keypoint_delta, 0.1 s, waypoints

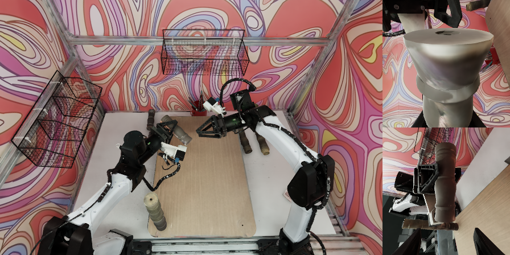R 39 576 445, -95 26 -19, 15 89 43, 66. L -63 578 478, 62 1 78, -17 98 11, 36. Camera 894, 0 78 63, 100 -1 0

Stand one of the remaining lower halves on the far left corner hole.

R476504493499497499501504505 L500501500501495500499506502
